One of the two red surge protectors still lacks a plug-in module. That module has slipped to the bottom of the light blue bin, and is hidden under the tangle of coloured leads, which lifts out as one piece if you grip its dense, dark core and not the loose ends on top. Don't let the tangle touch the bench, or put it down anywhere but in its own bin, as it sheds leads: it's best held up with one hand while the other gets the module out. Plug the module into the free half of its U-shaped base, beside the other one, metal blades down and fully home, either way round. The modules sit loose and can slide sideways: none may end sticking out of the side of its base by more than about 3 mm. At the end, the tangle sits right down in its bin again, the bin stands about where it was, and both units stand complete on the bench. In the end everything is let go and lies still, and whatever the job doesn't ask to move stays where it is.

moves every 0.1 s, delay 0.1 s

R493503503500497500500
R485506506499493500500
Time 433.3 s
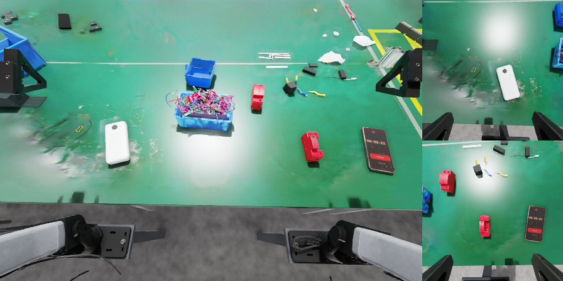C564 R586568311499589546600502497092 L407568311499589546600501500092

R473511511499487499500
R466515515499483499500
R472514514500486499500
R472514516500485499500
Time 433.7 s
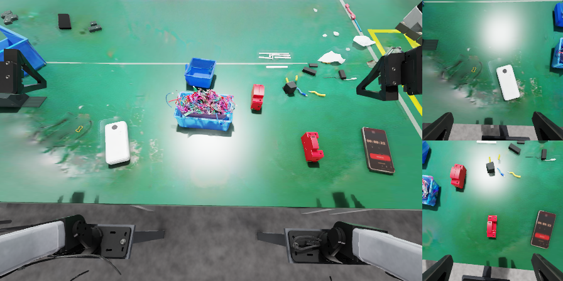C564 R578571313493590543599503510092 L407568311499589546600501500092

R469513518501484499500
R469513518501484499500
R466515518500483499500
R464515519501482499500
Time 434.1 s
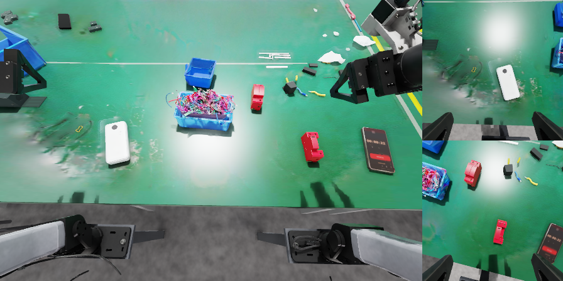C564 R568575317487591541597502526092 L407568311499589546600501500092

R466514517501482500500
R465515518501482500500
R463515518501481501500
R463514517501481501500
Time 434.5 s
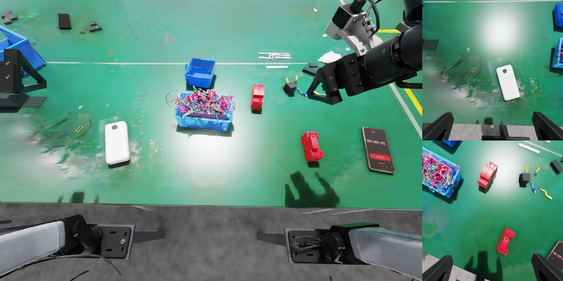C564 R558580321483591537591500542092 L407568311499589546600501500092

R460514517501480502500
R459514517501480502500
R461512516501481502500
R459510517502480502500
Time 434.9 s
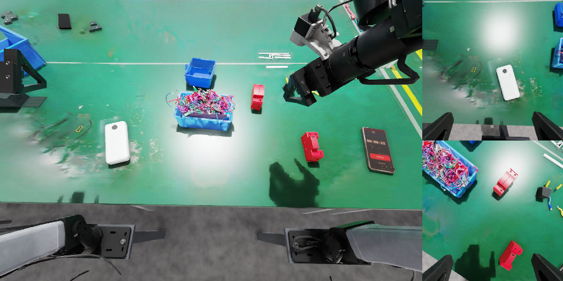C564 R547586325477592531581501558092 L407568311499589546600501500092

R458507519503480503500
R460504518504481504500
R458505518504480504500
R457507518503479504500
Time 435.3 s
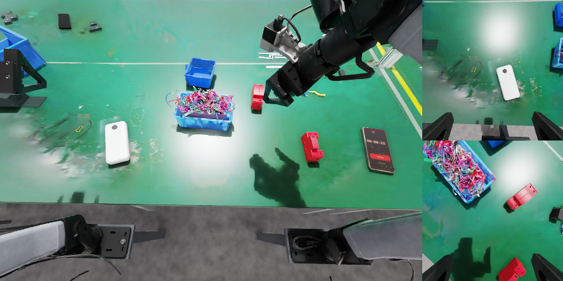C564 R536591329472592526570501572092 L407568311499589546600501500092

R459505517503480504500
R457507517502480504500
R456508515502479504500
R458507514502480504500
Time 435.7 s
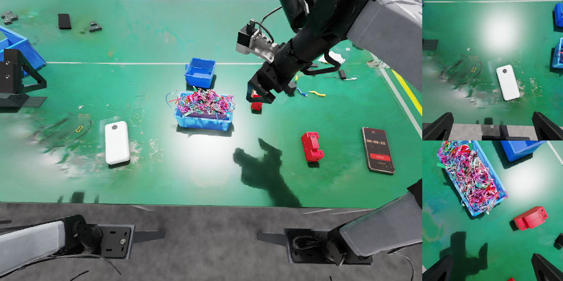C564 R525595335467592521556500583092 L407568311499589546600501500092

R457510512501479504500
R457511513501479504500
R460510511501480504500
R464515505499480503500
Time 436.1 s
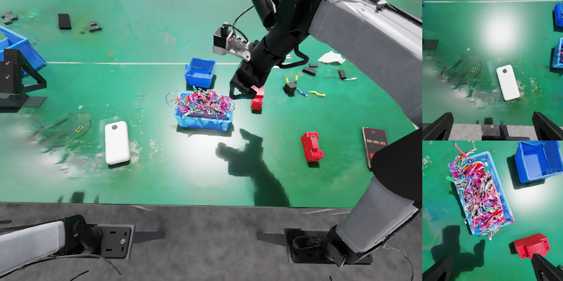C564 R513599340463591517539499592092 L407568311499589546600501500092

R470517501498482503500
R474517499498483503500
R478515497497485503500
R483510496497488503500
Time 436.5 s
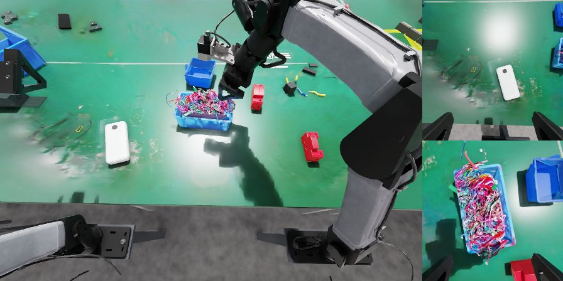C564 R506604343460591512525498597092 L407568311499589546600501500092

R485508495498490503500
R487508492497491502500
R488509492497492502500
R487512493496492502500
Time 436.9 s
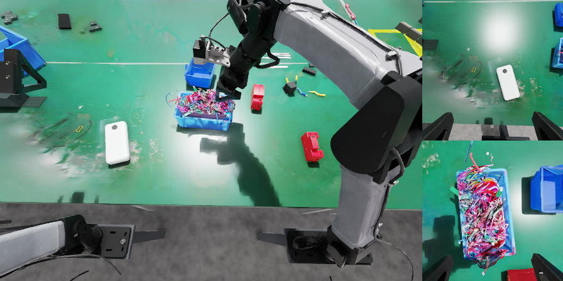C564 R503606344458590510517497598092 L407568311499589546600501500092

R488512495497492502500
R488511495497492503500
R488509496497493503500
R488505496498494503500
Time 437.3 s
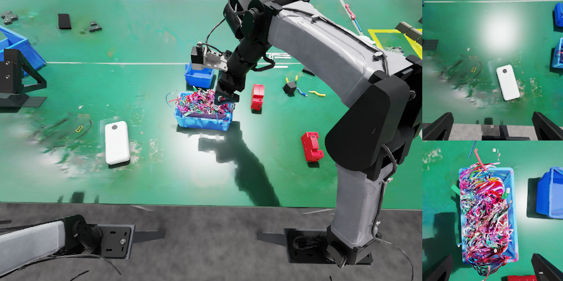C564 R502610343459591507513499599092 L407568311499589546600501500092

R489504496498496503500
R490502496498496503500
R491501496498497503500
R492501497498497503500
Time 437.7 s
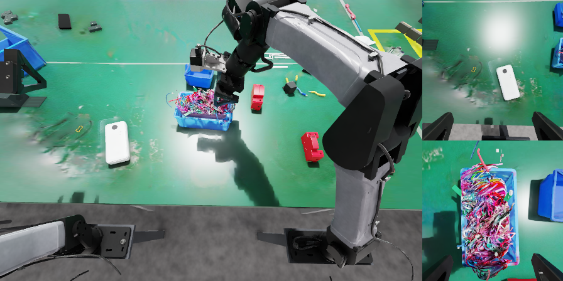C564 R501610343459591506511499599092 L407568311499589546600501500092

R492501497498497503500
R493502497498497503500
R495502497498498502500
R497501497
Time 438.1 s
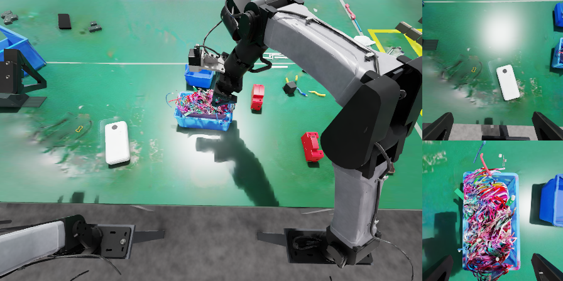C564 R500611343456590504509500600092 L407568311499589546600501500092

hold
hold
hold
hold
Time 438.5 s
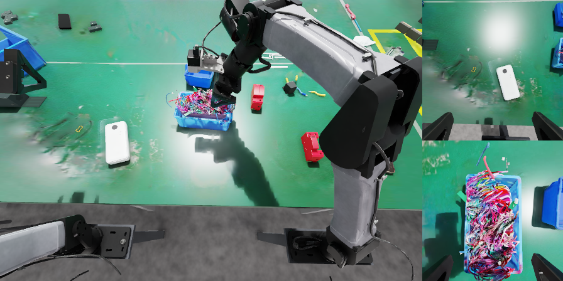C564 R499611342455589503508501600092 L407568311499589546600501500092

hold
R499507500500501502500
R496514501500501505500
R492523501500501509500
R489524503502501511500
R490510506504501511500
R488502509506502509500
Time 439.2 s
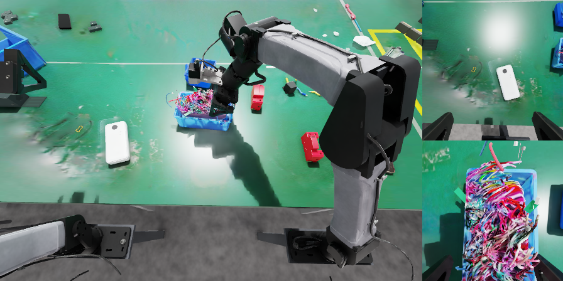C564 R497621340452588499506505600092 L407568311499589546600501500092

R488499508505502507500
R490502506503503504500
R492502503502502503500
R493505501501502502500
